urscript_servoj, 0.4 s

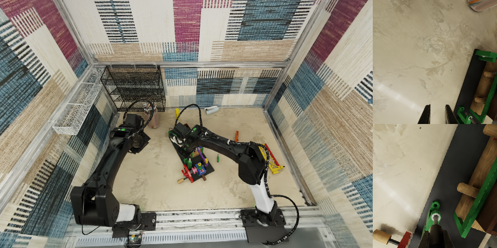R joints 51 122 108 -60 2 2, 311 60 108, 18 18 -97, 74 -67 1, 14. L joints -6 80 72 -58 1 -50, 322 273 188, 39 -4 -92, 64 -70 30, 16. Camera -111 61 889, 62 -2 -78, -3 -100 0
servoj([0.8846, 2.1348, 1.8823, -1.0420, 0.0307, 0.0359]) # right
rq_move(217) # right
servoj([-0.1037, 1.3920, 1.2524, -1.0149, 0.0092, -0.8775]) # left
rq_move(211) # left

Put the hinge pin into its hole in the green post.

servoj([0.8781, 2.1381, 1.8091, -0.9457, 0.0296, 0.0310]) # right
rq_move(255) # right
